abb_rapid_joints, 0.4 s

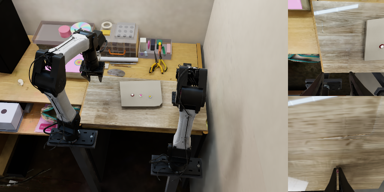R joints -4 104 60 -48 1 -4, 288 -197 17, -4 -1 -100, 20 -98 1, 6. L joints -17 88 69 -73 0 -17, 256 217 134, -1 0 -100, 21 -98 0, 50. Camera -445 -221 1056, 58 17 -80, 28 -96 0
T_ROB_R: MoveAbsJ [-4.0,104.1,59.5,-48.0,0.6,-4.0], vmax, fine, tool0;
T_ROB_R: g_MoveTo 5.9;
T_ROB_L: MoveAbsJ [-16.6,87.5,69.2,-72.6,0.0,-16.6], vmax, fine, tool0;
T_ROB_L: g_MoveTo 50.2;

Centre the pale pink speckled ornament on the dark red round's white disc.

T_ROB_R: MoveAbsJ [13.8,104.9,75.6,-60.8,0.3,13.7], vmax, fine, tool0;
T_ROB_R: g_MoveTo 0.0;
T_ROB_L: g_MoveTo 50.4;
